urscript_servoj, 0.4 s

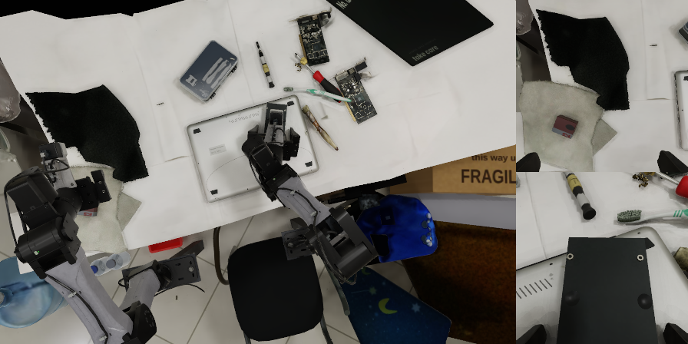R joints 25 85 30 3 31 32, 324 -171 362, 69 -25 -68, -32 -95 2, 91. L joints 13 76 99 -84 6 12, 274 281 633, 49 2 -87, 1 -100 -2, 92. Camera 144 -79 1554, 6 -2 -100, -23 -97 0
servoj([0.4303, 1.4756, 0.5231, 0.0557, 0.5442, 0.5577]) # right
rq_move(2) # right
servoj([0.2312, 1.3274, 1.7285, -1.4597, 0.0998, 0.2059]) # left
rq_move(0) # left

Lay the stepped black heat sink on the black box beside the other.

servoj([0.4303, 1.4756, 0.5223, 0.0583, 0.5436, 0.5563]) # right
rq_move(112) # right
